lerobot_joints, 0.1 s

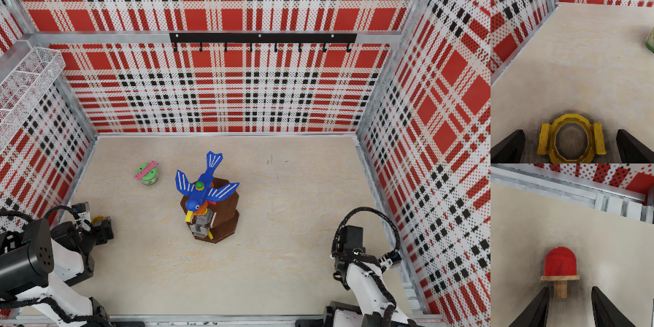R joints -12 59 18 -33 34 58, 146 -432 26, 12 -60 -79, -97 -23 3, 42. L joints 27 99 13 57 13 7, 328 428 24, 86 19 -47, 21 -98 0, 84. Camera -124 -61 876, 64 -1 -77, -1 -100 1
{"right_j1.pos": -12.0, "right_j2.pos": 58.5, "right_j3.pos": 18.1, "right_j4.pos": -32.6, "right_j5.pos": 33.7, "right_j6.pos": 58.4, "right_grip.pos": 46, "left_j1.pos": 26.6, "left_j2.pos": 98.7, "left_j3.pos": 13.5, "left_j4.pos": 56.7, "left_j5.pos": 12.7, "left_j6.pos": 7.3, "left_grip.pos": 92}

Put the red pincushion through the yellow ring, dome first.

{"right_j1.pos": -13.2, "right_j2.pos": 60.1, "right_j3.pos": 17.1, "right_j4.pos": -27.4, "right_j5.pos": 32.3, "right_j6.pos": 56.2, "right_grip.pos": 45, "left_j1.pos": 26.1, "left_j2.pos": 100.9, "left_j3.pos": 14.4, "left_j4.pos": 58.1, "left_j5.pos": 11.3, "left_j6.pos": 6.4, "left_grip.pos": 92}
